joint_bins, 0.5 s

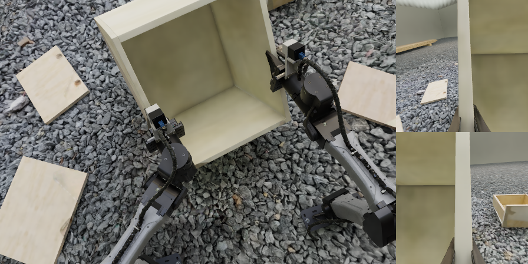R joints 9 71 62 8 -3 7, 422 -236 389, 98 20 -2, 20 -97 -12, 15. L joints -50 82 77 3 -62 5, 361 111 426, 98 21 -2, 21 -97 -12, 13. Camera -7 -4 1191, 34 2 -94, -30 -95 -13

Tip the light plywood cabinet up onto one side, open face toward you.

172 128 127 127 206 126 0 171 117 107 139 203 128 0
